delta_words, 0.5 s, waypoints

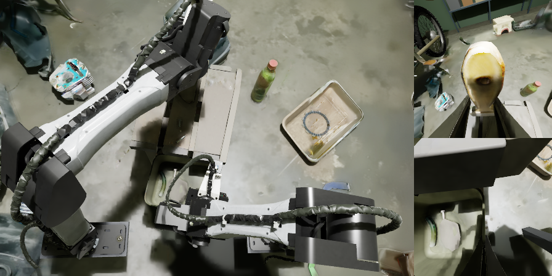R 52 767 113, 11 86 50, 97 1 -23, 3. L -1 508 453, -1 46 89, 98 19 -8, 39. Camera 1020, 6 94 33, 100 -7 0

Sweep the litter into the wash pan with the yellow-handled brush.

R left 3 up 1 near 1 tipleft 1 close 3 L right 7 up 18 away 8 tipaway 4 cw 1 tipright 3 close 39
